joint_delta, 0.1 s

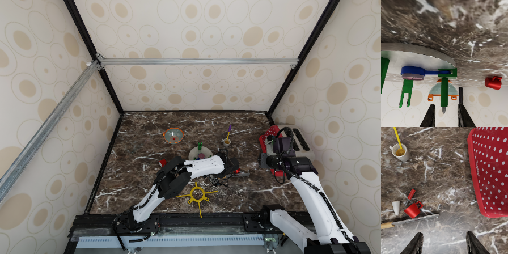R joints 2 53 53 -58 5 7, 238 -311 189, 53 -6 -85, -11 -99 0, 51. L joints -64 129 103 -75 -42 72, 270 -5 75, 54 42 -73, -62 78 -2, 25. Camera -120 66 885, 63 -2 -77, -2 -100 1

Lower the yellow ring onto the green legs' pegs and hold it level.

R500500500500500500499 L508404407543592443501
